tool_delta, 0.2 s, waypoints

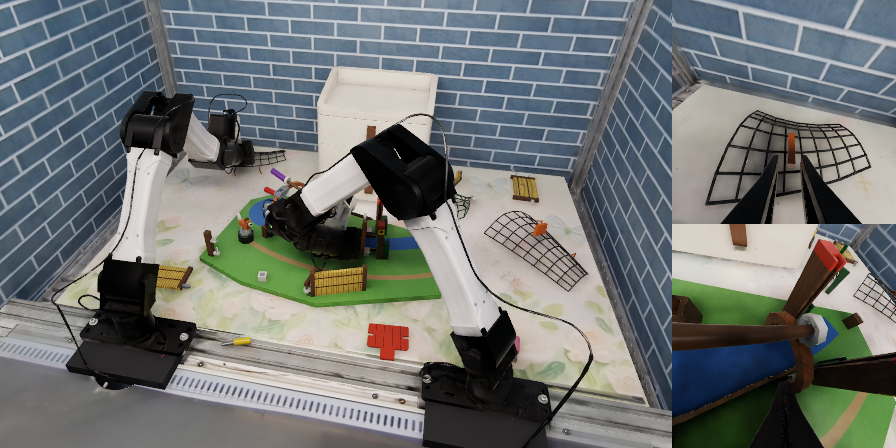R 45 667 772, 54 63 55, 83 -33 -45, 0. L -259 651 1159, 11 45 89, 99 -15 -5, 24. Camera 704, 0 62 79, 100 0 0

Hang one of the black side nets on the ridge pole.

R500500500500500500500 L505501511500502499499
